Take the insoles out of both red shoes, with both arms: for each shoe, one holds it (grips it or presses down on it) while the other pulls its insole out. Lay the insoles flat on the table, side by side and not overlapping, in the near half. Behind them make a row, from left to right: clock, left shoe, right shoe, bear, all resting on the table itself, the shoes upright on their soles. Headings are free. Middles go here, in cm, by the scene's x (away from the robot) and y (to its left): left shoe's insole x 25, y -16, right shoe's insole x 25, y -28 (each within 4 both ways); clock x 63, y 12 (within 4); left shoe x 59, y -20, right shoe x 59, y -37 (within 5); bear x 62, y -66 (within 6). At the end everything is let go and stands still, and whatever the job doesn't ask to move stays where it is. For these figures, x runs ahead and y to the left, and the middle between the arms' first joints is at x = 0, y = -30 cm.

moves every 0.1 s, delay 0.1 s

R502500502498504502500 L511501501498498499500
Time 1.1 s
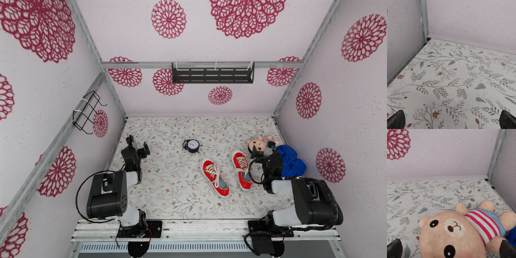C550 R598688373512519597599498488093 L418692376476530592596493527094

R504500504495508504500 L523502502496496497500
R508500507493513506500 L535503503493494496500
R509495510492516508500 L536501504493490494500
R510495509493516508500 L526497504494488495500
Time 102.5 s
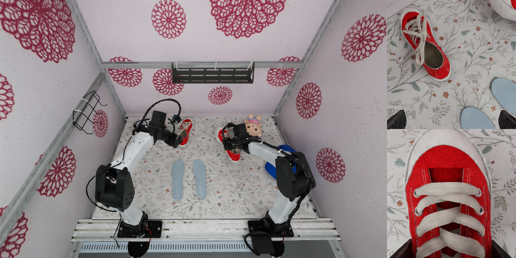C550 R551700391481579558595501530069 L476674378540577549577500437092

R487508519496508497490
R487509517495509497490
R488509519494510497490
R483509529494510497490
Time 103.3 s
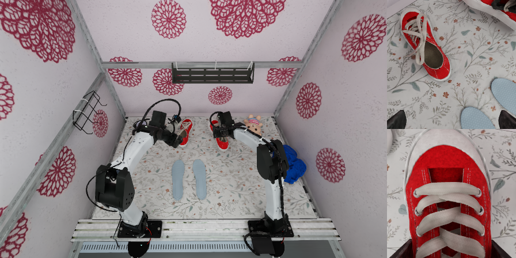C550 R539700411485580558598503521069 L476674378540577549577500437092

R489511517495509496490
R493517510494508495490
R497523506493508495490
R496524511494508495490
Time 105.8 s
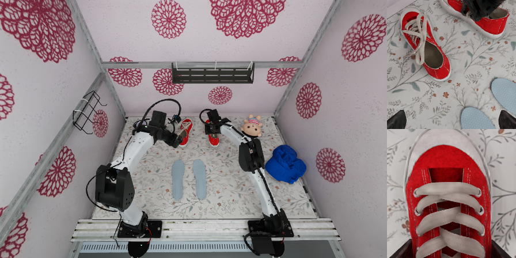C550 R532714424494583555599500511069 L476674378540577549577500437092

hold
hold
R501500499499500500524
R501500499499500499524
R501500499499500499522
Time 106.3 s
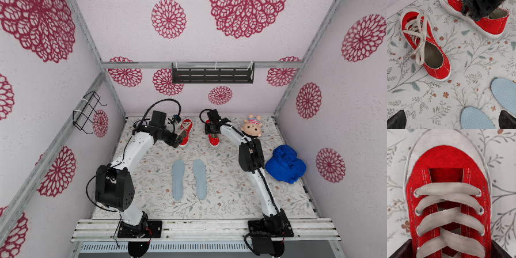C550 R532714424494583555599500511091 L476674378540577549577500437092

R500501498
R501504497
R501506496
R501498496499499500500
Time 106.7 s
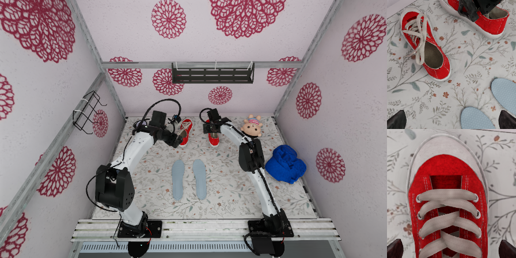C550 R532712424494583556599500511092 L476674378540577549577500437092

R501490496
R500476497502499501500
R500462497504499502500
R499448498506499503500
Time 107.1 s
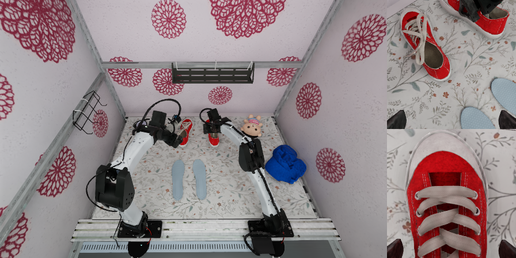C550 R532712424495583555599499511092 L476674378540577549577500437092

R499434499508499504500
R498424495509499504500
R499421490509499504500
R501430480507499503500
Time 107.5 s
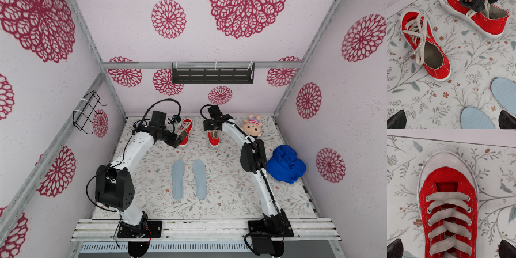C550 R532699423493580559599501511092 L476674378540577549577500437092

R503441473505499502500
R502462476503500501500
R500479485
R499490493
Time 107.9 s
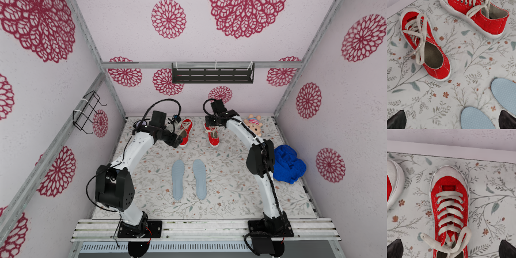C550 R532685418491577563599502512092 L476674378540577549577500437092

R500495495
R501493496
R501493496
R500491496
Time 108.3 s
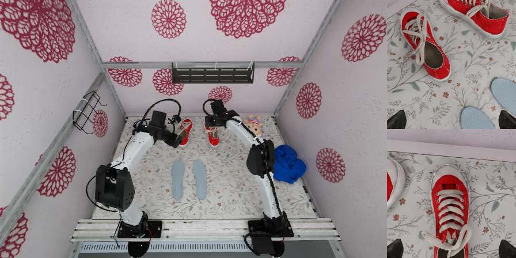C550 R533687417492578562599501511092 L476674378540577549577500437092

R499488498
R499487499
R499490500
R499496500
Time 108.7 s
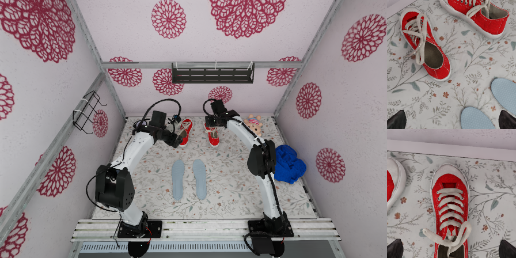C550 R533684417491577563599502511092 L476674378540577549577500437092

hold
R500503501
R500503501
R500503501
R500503501
R500504501
R500503501
R500504500
R500504500
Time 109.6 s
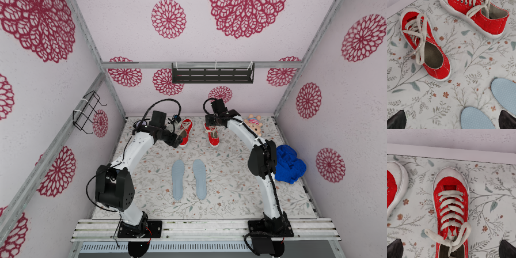C550 R532683417491577563599502511092 L476674378540577549577500437092

R500503500
R500502500
R500502500
R500502500
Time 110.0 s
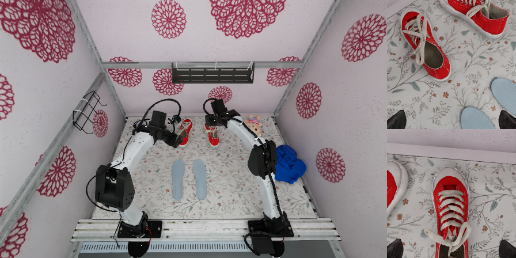C550 R533683417491577563599502511092 L476674378540577549577500437092

R500502500
R500502500
R500502500
hold
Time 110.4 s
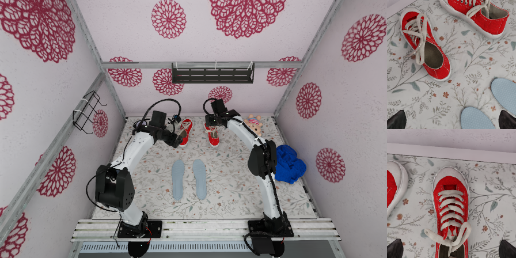C550 R533683417491577563599502511092 L476674378540577549577500437092

hold
hold
hold
hold
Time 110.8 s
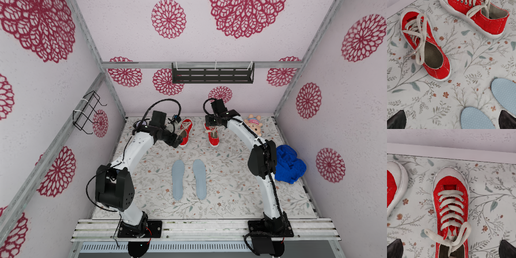C550 R533683417491577563599502511092 L476674378540577549577500437092

done
